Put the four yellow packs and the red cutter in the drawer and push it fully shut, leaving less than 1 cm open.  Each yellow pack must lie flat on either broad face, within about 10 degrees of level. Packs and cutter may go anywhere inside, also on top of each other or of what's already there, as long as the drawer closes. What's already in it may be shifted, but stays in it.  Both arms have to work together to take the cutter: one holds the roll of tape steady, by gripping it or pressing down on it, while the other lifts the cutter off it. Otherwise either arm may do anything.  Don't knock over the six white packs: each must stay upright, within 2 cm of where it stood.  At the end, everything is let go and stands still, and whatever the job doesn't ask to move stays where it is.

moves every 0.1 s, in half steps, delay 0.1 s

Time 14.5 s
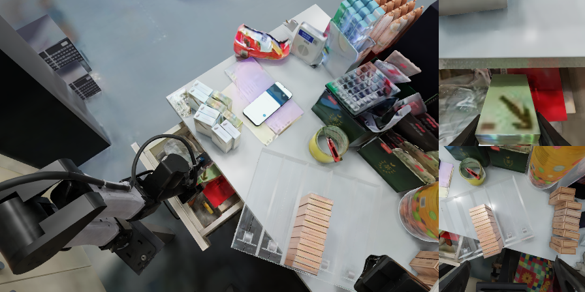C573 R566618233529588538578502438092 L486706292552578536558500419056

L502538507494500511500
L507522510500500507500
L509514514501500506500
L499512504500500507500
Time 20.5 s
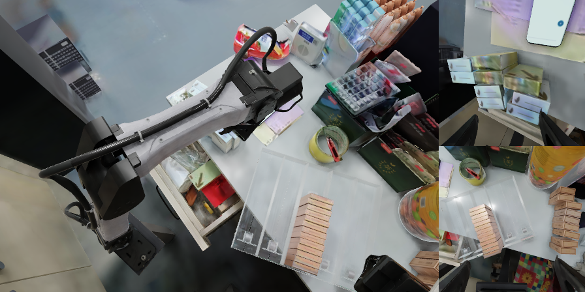C573 R566618233529588538578502438092 L506660319482592534574536443065

L535506520502494501500
L528500516504494498500
L513502509503496500500
L502506504502496501500
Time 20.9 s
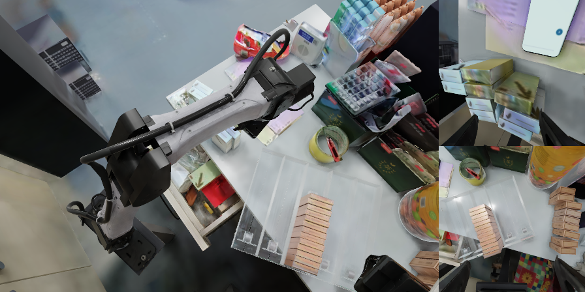C573 R566618233529588538578502438092 L509664321477592532573538443065

L499504504
L499502504
L499502504
L499502504
L499502504
L499502504
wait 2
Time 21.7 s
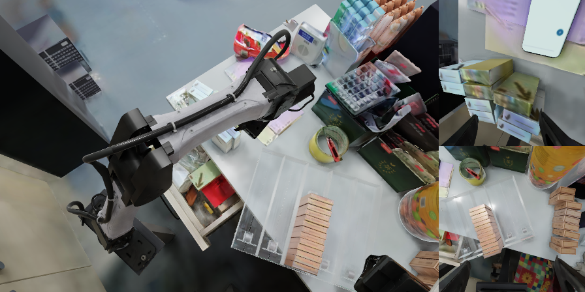C573 R566618233529588538578502438092 L509664321476592532573539444065

hold
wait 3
L500512497499502502500
L499526494496504502500
L498544493496504502500
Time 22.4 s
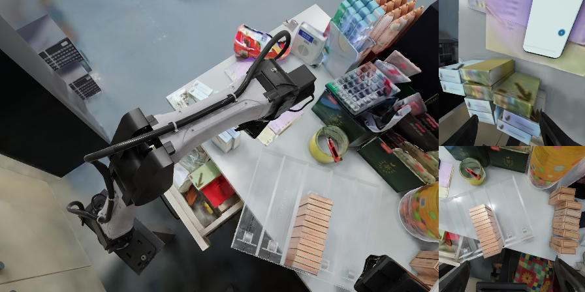C573 R566618233529588538578502438092 L509665321476592532574539445065

L500554493
L504550488
L509544484
L518534479
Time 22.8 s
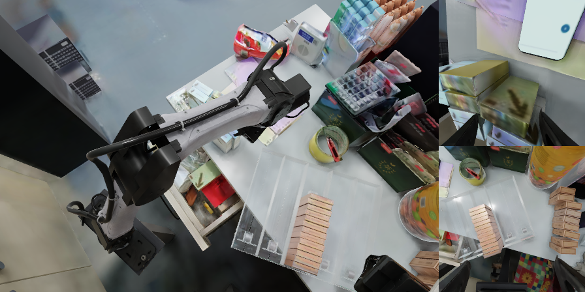C573 R566618233529588538578502438092 L509672321475591532573539444065

L522526477
L529526471
L531524468494502498500
L536522464491500496500
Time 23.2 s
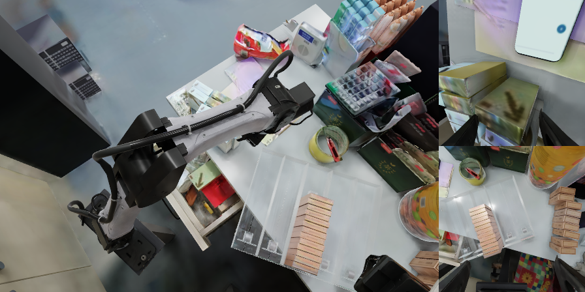C573 R566618233529588538578502438092 L510673320473589536571544445065

L540522462488500493500
L538520466488500493500
L534520468486500492500
L536480474487500481500
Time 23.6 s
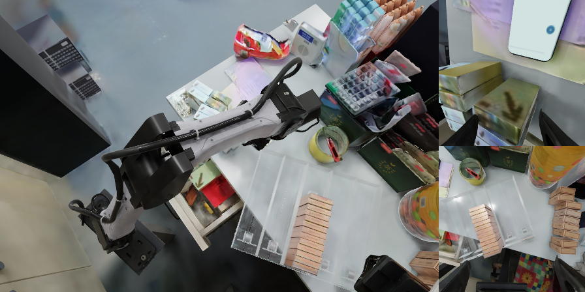C573 R566618233529588538578502438092 L513673318472588538570546446065

L540440482488502469500
L534420488483504463500
L520402493480506460500
L498398506468518456500
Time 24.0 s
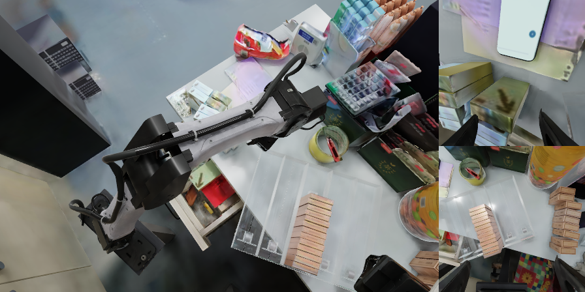C573 R566618233529588538578502438092 L517670316479593532574536443065

L482396521458526452500
L475434517458530459500
L483474500462530464500
L499492484475526474500
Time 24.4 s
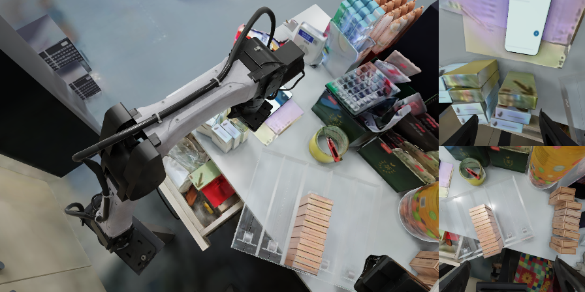C573 R566618233529588538578502438092 L511662321494599514576513436065

L508494476484522481500
L513500482489514487500
L509508487490510493500
L507506490492508494500
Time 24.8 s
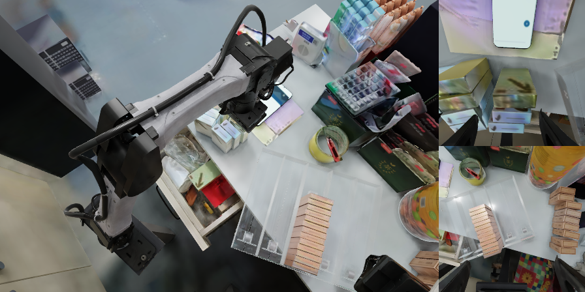C573 R566618233529588538578502438092 L511665319499600505571504430065

L506504492494506495500
L506504492494506495500
L508504493495504494500
L508504493495504494500
L505504494494504495500
L505504494494504495500
L505504494494504495500
L505504494494504495500
L505504494494504495500
L505504494495504494500
L505504494495504494500
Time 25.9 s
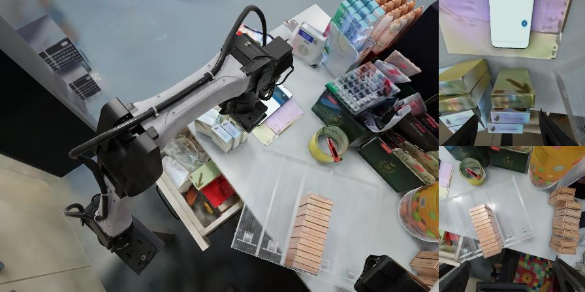C573 R566618233529588538578502438092 L511665319499600504570503429065

L504504495495504496500
L502500497496504495500
L504500498498504496500
L504500498
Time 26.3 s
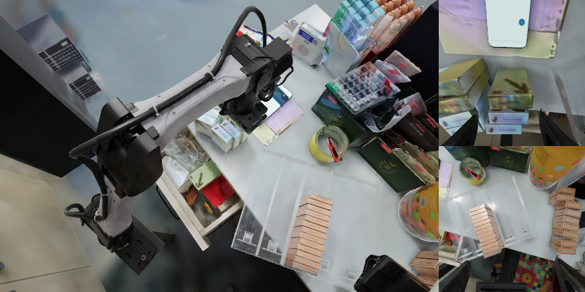C573 R566618233529588538578502438092 L511666318500600503570502428065

hold
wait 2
L511496506499500494507
L518492513500496493507
L514518511498494496500
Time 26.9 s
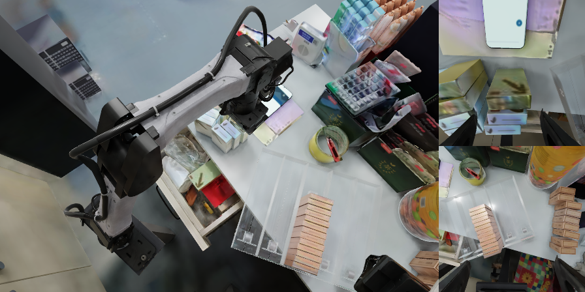C573 R566618233529588538578502438092 L512666318501600502569501428069

L508538509494492501500
L502544504496492502500
L496548499496492502500
L496536499496492502500
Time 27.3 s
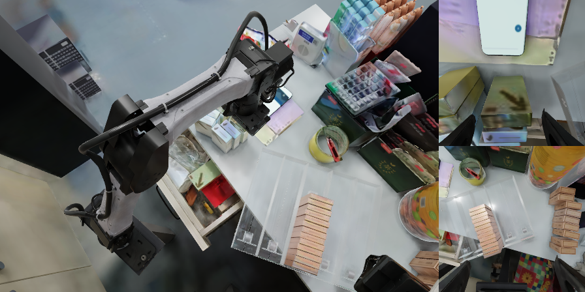C573 R566618233529588538578502438092 L514671319501600501569500428071

L496522499496494502500
L497512500497494500500
L497508500
L494506501
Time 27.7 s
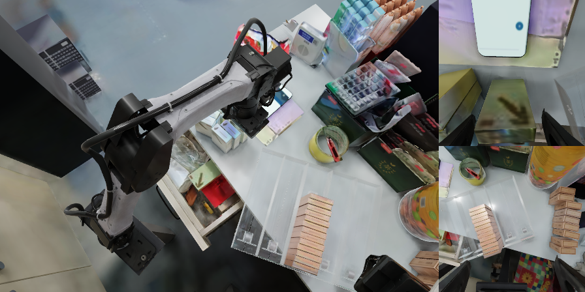C573 R566618233529588538578502438092 L514674319501600500570500428071

L496504502
L496504502
L497504500
L497504500
L497504500
L497504500
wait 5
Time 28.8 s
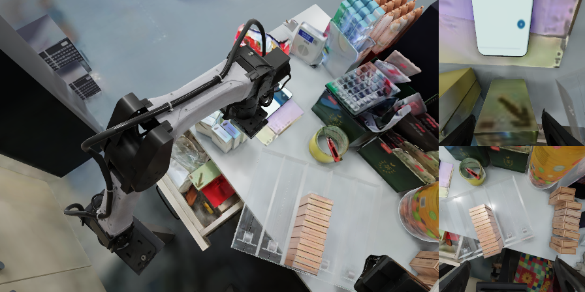C573 R566618233529588538578502438092 L513675319500600500571499429071

hold
hold
hold
L500500500500500500495
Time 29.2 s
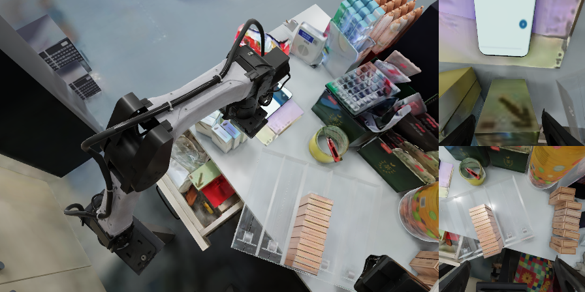C573 R566618233529588538578502438092 L513675319500600499572499430071

L500500500500500500495
L500500500500500500494
L500500500500500500494
L500500500500500500494
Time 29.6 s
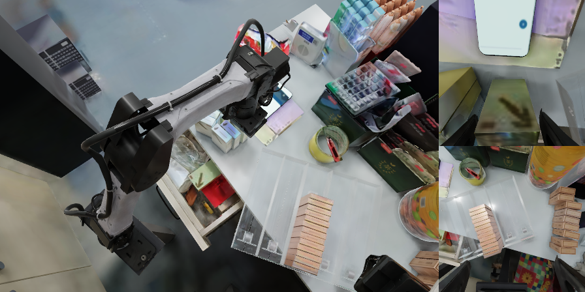C573 R566618233529588538578502438092 L513675319500600499572499430064

L500500500500500500494
L500500500500500500494
L500500500500500500494
L500500500500500500494
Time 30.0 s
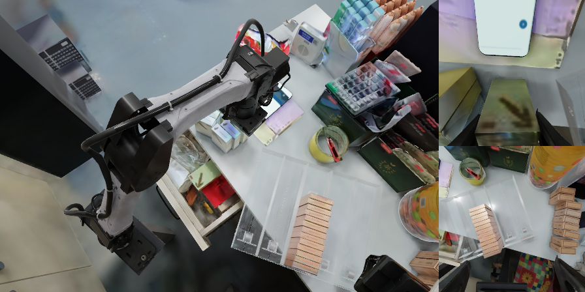C573 R566618233529588538578502438092 L513675319500600499572499430056

L502500501500500500494
L502500501500500500495
L500500500500500500495
L502500501500502500507
hold
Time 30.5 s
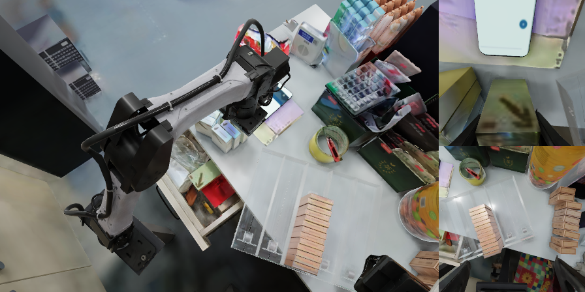C573 R566618233529588538578502438092 L513675319500600499572499430055

L508482509504500498500
L517466515506500495500
L519444519506500495500
L520424520508502493500
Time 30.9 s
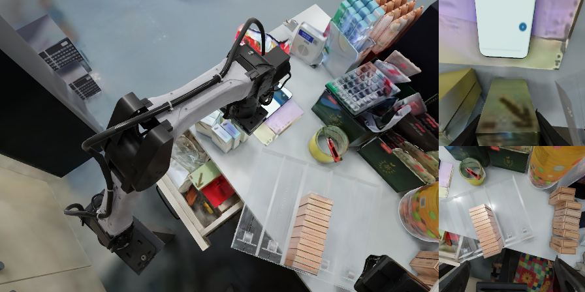C573 R566618233529588538578502438092 L514674320501600500572499431055

L515370516516502485500
L511326513526502475500
L497322488530504470500
L480324463535508466500
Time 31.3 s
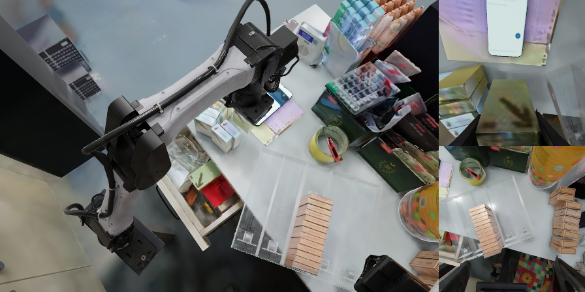C573 R566618233529588538578502438092 L515660321505600504572499431055

L460368413535516466500
L445428372530524470500
L441476345525530476500
L439494343523532479500
